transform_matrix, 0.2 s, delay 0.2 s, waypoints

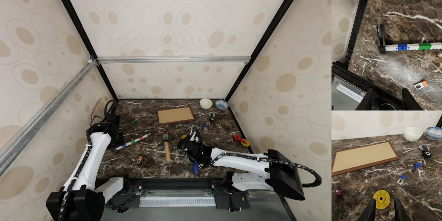R 267 -104 152, 89 -12 -44, -15 -99 -3, 25. L 200 364 171, 11 27 -96, 41 -89 -21, 42. Camera -55 64 799, 63 -1 -77, -1 -100 0
right matrix: 0.436 -0.147 0.888 0.267 -0.094 -0.989 -0.117 -0.104 0.895 -0.033 -0.444 0.152; gripper: 0.025
left matrix: 0.906 0.410 0.105 0.200 0.371 -0.888 0.272 0.364 0.205 -0.208 -0.956 0.171; gripper: 0.042

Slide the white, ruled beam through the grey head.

right matrix: 0.438 -0.137 0.888 0.267 -0.091 -0.990 -0.108 -0.103 0.894 -0.034 -0.447 0.151
left matrix: 0.903 0.415 0.113 0.232 0.394 -0.903 0.170 0.418 0.172 -0.109 -0.979 0.113
